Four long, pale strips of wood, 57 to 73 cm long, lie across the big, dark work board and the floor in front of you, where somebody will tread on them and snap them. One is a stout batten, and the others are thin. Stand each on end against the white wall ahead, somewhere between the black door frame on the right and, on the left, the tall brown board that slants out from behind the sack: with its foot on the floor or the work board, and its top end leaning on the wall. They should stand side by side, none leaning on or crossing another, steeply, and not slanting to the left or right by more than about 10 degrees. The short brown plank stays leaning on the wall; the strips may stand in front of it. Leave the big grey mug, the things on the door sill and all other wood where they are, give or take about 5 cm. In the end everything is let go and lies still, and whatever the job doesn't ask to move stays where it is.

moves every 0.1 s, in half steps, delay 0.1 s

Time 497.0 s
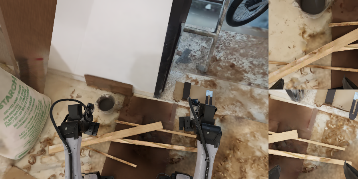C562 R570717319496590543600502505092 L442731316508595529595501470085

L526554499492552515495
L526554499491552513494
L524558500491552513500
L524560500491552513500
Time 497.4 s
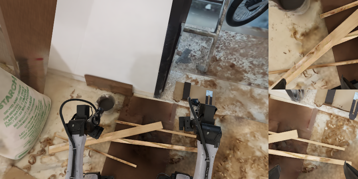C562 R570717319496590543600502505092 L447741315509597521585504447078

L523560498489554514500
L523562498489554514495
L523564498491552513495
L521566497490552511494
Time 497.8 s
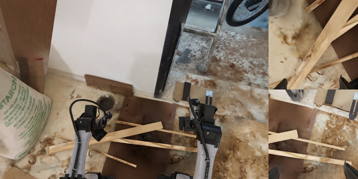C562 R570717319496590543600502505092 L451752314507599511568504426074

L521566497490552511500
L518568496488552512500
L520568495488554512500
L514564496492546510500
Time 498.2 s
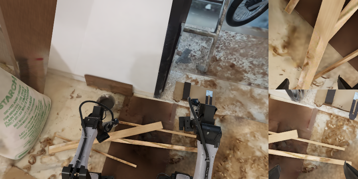C562 R570717319496590543600502505092 L454763313503600503547501412069

L510556498493538508500
L505546497494530507500
L507538501496524506500
L504524500497516503500
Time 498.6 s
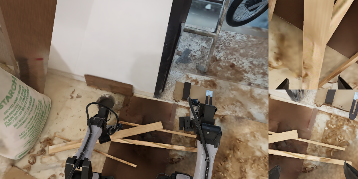C562 R570717319496590543600502505092 L455772312498600498530499405069

L504520500499512503500
L503520503500508500500
L503522503500506500500
L504522500
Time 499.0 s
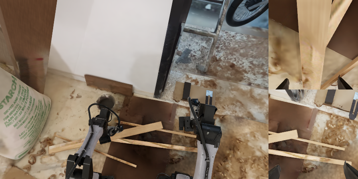C562 R570717319496590543600502505092 L456776312497600497525498403069

L504520500
L504520500500506500500
L505516502
L503510501
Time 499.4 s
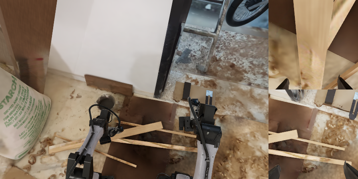C562 R570717319496590543600502505092 L456779312497600497524498403069

L503506503
L503504503
L503504503
L503504503
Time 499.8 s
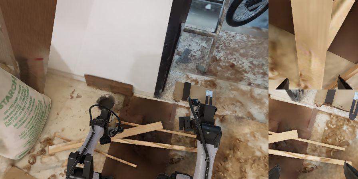C562 R570717319496590543600502505092 L456779312497600497524498403069

L503502501
hold
hold
hold
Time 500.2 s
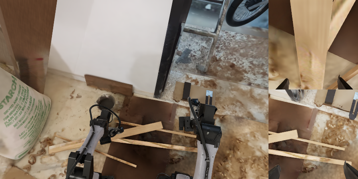C562 R570717319496590543600502505092 L456780312497600497523498403069

L503510501
L503520501
L501530497
L498534496
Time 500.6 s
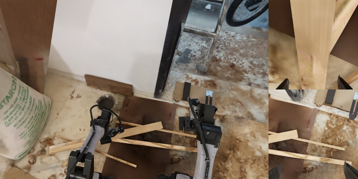C562 R570717319496590543600502505092 L456782313497600498522499402069

L498530496
L499526498
L499518498
L499512498
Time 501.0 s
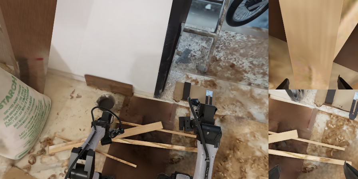C562 R570717319496590543600502505092 L456787313497600498522499402069

L499506498498500501460
L500502500500500500460
L500500500500500500460
L499500498499500498460
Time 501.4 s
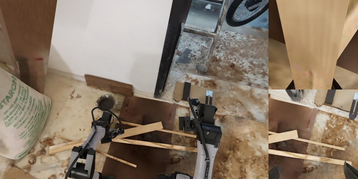C562 R570717319496590543600502505092 L456788312497600498522499402047

L500500500499500498460
L500500500499500498460
R496508502497494499495 L500478500
R491516504497490497495 L499456503501498497490
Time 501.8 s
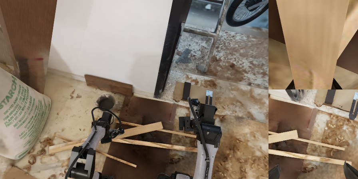C562 R570717319496590543600502505091 L456788312497600498522498402047

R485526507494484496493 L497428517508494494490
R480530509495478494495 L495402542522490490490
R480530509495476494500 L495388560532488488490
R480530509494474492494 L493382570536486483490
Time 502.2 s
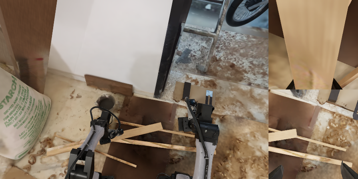C562 R569721319494592539599501512083 L455783310498600494524495403047

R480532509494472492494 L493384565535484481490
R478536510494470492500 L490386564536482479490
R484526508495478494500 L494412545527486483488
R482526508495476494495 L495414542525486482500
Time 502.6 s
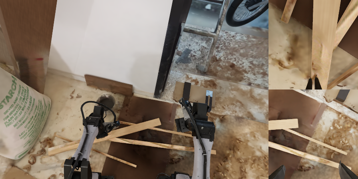C562 R566727320492593535597499524077 L453769319505600508531506405001

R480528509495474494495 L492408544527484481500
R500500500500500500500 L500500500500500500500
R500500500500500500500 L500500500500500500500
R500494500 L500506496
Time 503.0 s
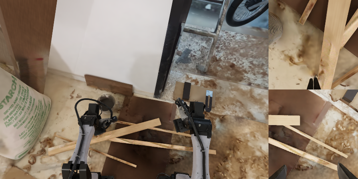C562 R564730321491594532595498531073 L452764322509599513535509407000

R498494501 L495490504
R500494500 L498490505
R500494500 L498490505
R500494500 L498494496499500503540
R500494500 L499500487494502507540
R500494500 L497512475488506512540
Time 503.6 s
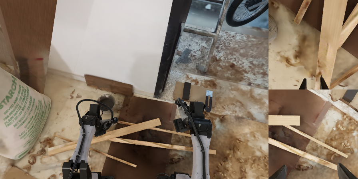C562 R564730321491594532595498531073 L452765321508599511534508406028

R500494500 L498522463482508519530
R500494500 L496538467482508517520
R500494500 L495544474485506516505
R500494500 L492542484490504511500
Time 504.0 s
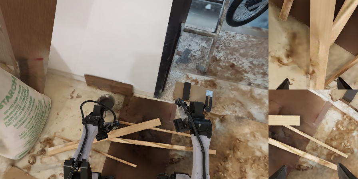C562 R564730321491594532595498531073 L452769316502600502530502405068

R500494500 L496534491493502510500
R500494500 L495524494496502506500
R502494499 L496520495
R502494499 L497518497
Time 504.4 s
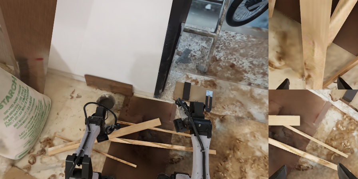C562 R564730321491594532595499531073 L452774314498600498528499404068

R500496500 L497520499
L497520499
L498520496
L498516496
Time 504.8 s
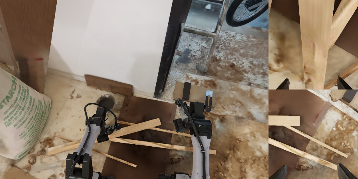C562 R564730321491594532595498531073 L452777314498600499528499404068

L498512496
L497506499
L497504499
hold
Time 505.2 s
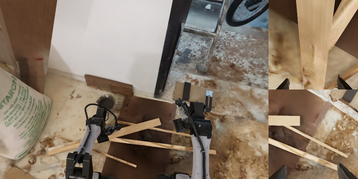C562 R564730321491594532595498531073 L452778314498600498528499404068

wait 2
L499514498499500503500
L501524497497502503500
L502538495495502504500
L503544492
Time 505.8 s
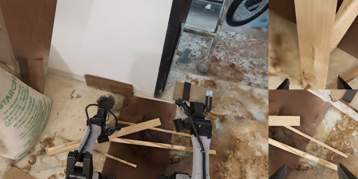C562 R564730321491594532595498531073 L452781314497600498527499404068

L501540493
L499534494
L499524498
L501516497
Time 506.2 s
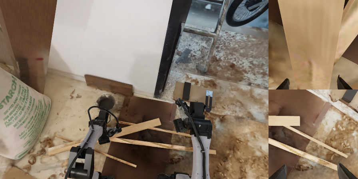C562 R564730321491594532595498531073 L452788314496600497526499404068

L501508497498498501460
L500502500498498501460
L500500500500498500460
L502500499500498500460
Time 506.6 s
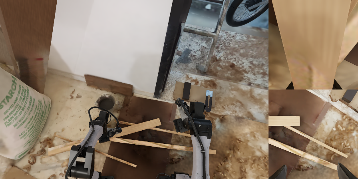C562 R564730321491594532595498531073 L452789314495600497526498404047

L501500497498498501460
L501500497498500501460
R496506502499496498500 L500478500500498500490
R493512503497492497500 L499458503501498497490
R491520504496486495494 L497430517508494494490
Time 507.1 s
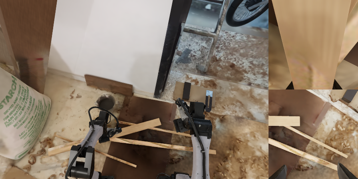C562 R564730321491594532595498531073 L452789312496600495527496404047

R486528504494482496494 L494404540522492490490
R486536502491482495500 L492390559532490488490
R483548501487480495500 L490382569539486484490
R480556500484476494500 L492384568537486481490
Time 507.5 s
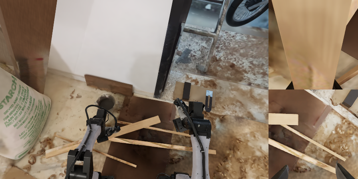C562 R563730322491594534593496536067 L451780313498600496531497405047

R480562500481476493500 L492384563538484478490
R487556500484480494500 L498406552531488481490
R487556500484480494493 L497402550533488480490
R486558498483478492493 L494394554535488480490
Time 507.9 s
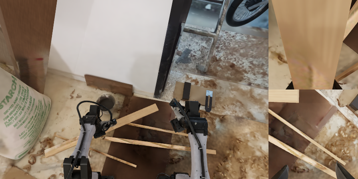C562 R560734323490595531589495545065 L449770319504600506537504407047

R482564499481476491500 L488378561540484477490
R482568499481474491500 L488368565545482477490
R482568499481474491500 L491368561544482475490
R481568498481472491500 L491368557541482474490
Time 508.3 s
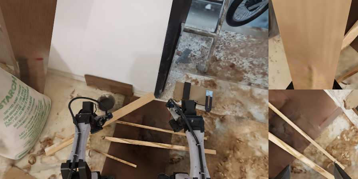C562 R558738324490596526584494554061 L446759326511598518546511412047

R480568496481472491493 L490368555541482474490
R482568495481472491493 L490366555543482474490
R482566495482474491500 L491368553543482474490
R482568495482472491500 L490366551543482474490
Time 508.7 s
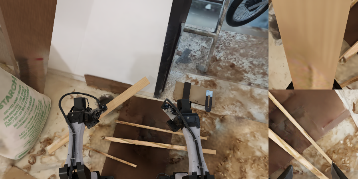C562 R555744325490597521576493564054 L443747333517593532556517419047

R481568493480472490500 L489366553543484474490
R484568490480472490500 L489368552543484474490
R484568490480472490493 L488372554542484472490
R484570490482472489493 L487374557541484470490
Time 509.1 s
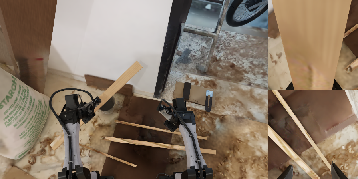C562 R552750326491598516567494574052 L439734340522586546565522428047

R484568490482474491500 L488382554539486471490
R483570488480472490500 L487384557539486471490
R483572488480470490500 L486382560539486471490
R486570489482472491500 L488388554538488472490
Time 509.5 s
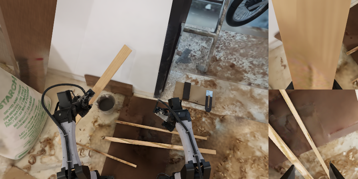C562 R549756327493599512558494581048 L436724349525576560575524438047

R486572484480472490493 L486390555537488470490
R486574484480470490493 L486388560538486467490
R486570484482474489500 L486394555537488470490
R487572482480472490500 L486398555534488469490
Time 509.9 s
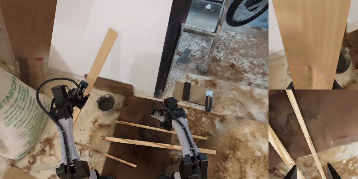C562 R546762328495600508547495588041 L432716359528564571583521448047

R487572482480470490500 L485398558536486468490
R489570481482474489500 L486402551533488471490
R490574478482472489500 L484406551532488470490
R491576480482472489500 L481406559534486469490
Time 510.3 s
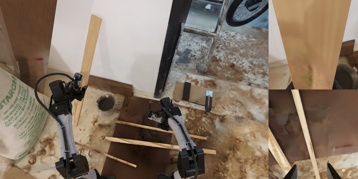C562 R544768329498600504536497593041 L429711370529552580590515458047

R494572478480474490500 L483408554533488471490
R497572475480478490500 L486418546527490472490
R499568474483482492500 L490422544527490477490
R499566474483484492500 L492420544528492480490
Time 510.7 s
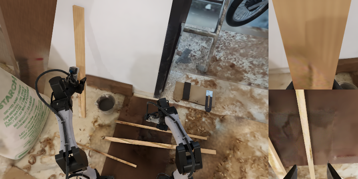C562 R542775330501600501526499597041 L426710381528541587594506467047

R500562471483486492500 L494420534526494484490
R501554473486490493500 L496420520522494490490
R503548472486492493500 L500418515522496494490
R503546472485494496500 L505422515521498497490
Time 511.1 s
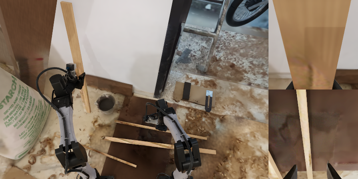C562 R542779330502600501522499598041 L424710387526535590596498473047

R502548471485494496500 L506426517522500499490
R504548470485494496500 L505430515522500501490
R504546470485494496500 L503432516521500501490
R502546471485494496500 L503436516518500501490
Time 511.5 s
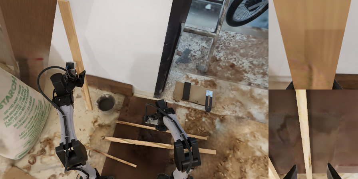C562 R542781330502600500521499598041 L424709390526532591596497473047

R502544471485494496500 L504438514518500501490
R502542471485496496500 L504440509518498501490
R502538471487496495500 L504442505516500501490
R502536471487496495500 L503442501514500502490
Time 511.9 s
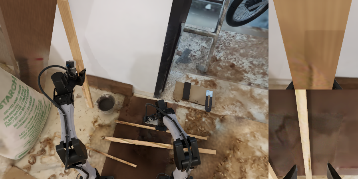C562 R542783330502600500521499598041 L424709392526531592596496474047

R503536468485496496500 L502442499515500504490
R504534470487496495500 L503442501515500504490
R502528477489496496500 L502442499515500504490
R500514487495496498500 L502444499515500504490
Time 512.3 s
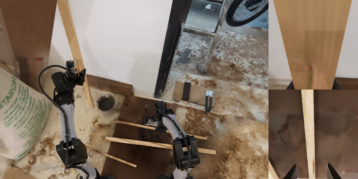C562 R542786328503600496520503598041 L424708392526530592597496474047

R500506496 L501450497512500503490
L500462496510500502490
L500476496
L502486495
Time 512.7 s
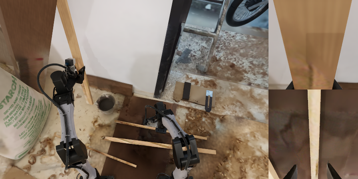C562 R542787327504600495518504598041 L424703393525526593597498474047

L501488493
L501488493
L502488495
L502490495
L502490495
L502490495
L502490495
L502492495
L500492496
L500496496
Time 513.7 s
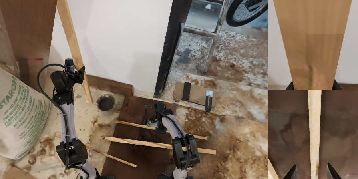C562 R542787326504600495518505598041 L424702392525525593597499474047

hold
L500506500
L498508501
L498508501
R501508502 L499512503
R503516505 L501518506496500502490
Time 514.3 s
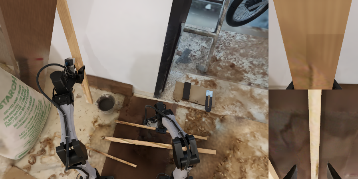C562 R542787327504600495518504598041 L425701392525524594597499474047

R503524507 L502528508
R503528507497498499500 L503538512494500501490
R504526505 L502546514492500502490
R505524502 L504558518489500501490
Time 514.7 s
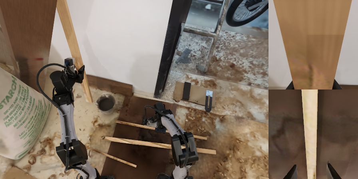C562 R542791328504600495518505598041 L425700392525523594597500474047

R506516499 L501560517489500501490
R506510499 L499564518487500501490
R506508499500502500460 L497562517487498501527
R506508499500502500460 L497560517487498501527
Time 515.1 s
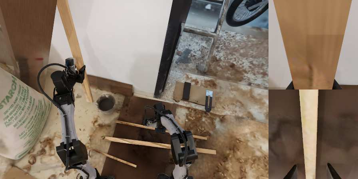C562 R542793329504600495517504598028 L426701392526523594596500473049

R507508490496502500486 L497560517487498501522
R507508490496502500487 L496564515487498501500
R507508490496502500487 L496564515487498500500
R507508490496502500487 L496568515485498500500
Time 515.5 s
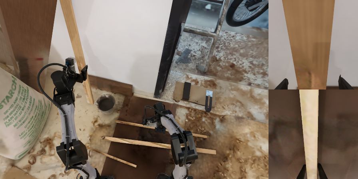C562 R542793329504600496517503599014 L426700393526522594596501473072

R507484486 L490566493484498499500
R508462483498502501490 L485556472484498499500
R507436477507504506490 L484544446482494495500
R505410478520504510490 L484508423487488495500
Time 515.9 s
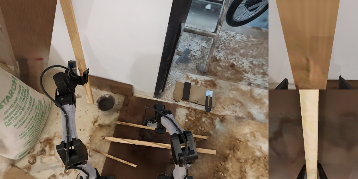C562 R542792327505600494517506598014 L426709391526529592596498473072

R502396481526506512490 L481484416491484495500
R494394483530512517490 L481494416487480491500
R486400484532516521490 L483522420478474486500
R486418484527518520490 L482538438477476484500
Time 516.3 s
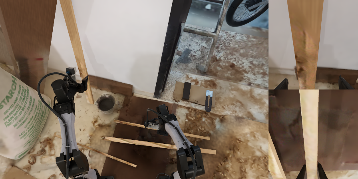C562 R542778324500600507518493598014 L426708378521535591598495479072

R478418499527524520490 L482544442476472482500
R469420510526528523490 L486548436474470481500
R470432512523526520490 L488540446477472484500
R466424527525530521490 L490534445480472485493
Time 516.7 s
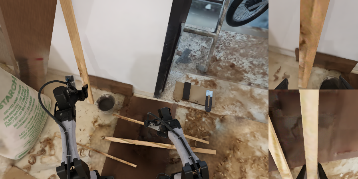C562 R540768323494598520528482594014 L425715368513547587599486493072

R460414538529532524490 L494542439477470484493
R464416541528530522490 L498544444477474484500
R464402550532534522490 L498544444477472484495
R464398554534538522490 L498550439476470482495
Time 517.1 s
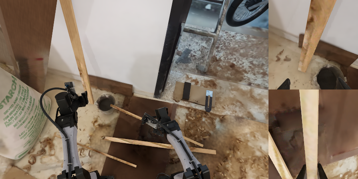C562 R534762327490595529540477589014 L425721359506556583598480507065

R468404550532534521490 L500546447479474483500
R470404549532536522490 L499546445477472484500
R468402550533538524490 L500552438475470483500
R473406546530534521490 L500546447478474486500
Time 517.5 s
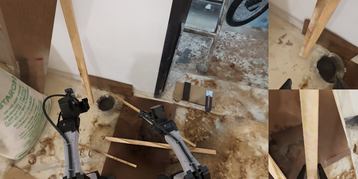C562 R528754333488590542553471579014 L426728349501566575595475521062

R473404546531536523490 L500546447478470486492
R472404548533538524490 L501552440475468485492
R475416542530532521490 L502550446478472486500
R476418544528534522490 L500548447478470486500
